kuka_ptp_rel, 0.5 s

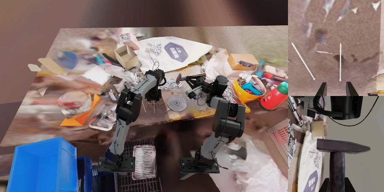R joints -15 102 53 42 -69 -95, 440 -186 218, 59 81 -4, 5 2 100, 21. L joints -28 129 110 -71 1 -30, 381 19 62, -2 -2 -100, 3 -100 2, 29. Camera -161 48 946, 55 3 -83, 2 -100 -3

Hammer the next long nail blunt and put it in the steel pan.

R: GRIP(0.0)
L: PTP_REL {A1 0.20, A2 0.40, A3 -2.49, A4 2.90, A5 0.43, A6 0.14}
L: GRIP(29.3)
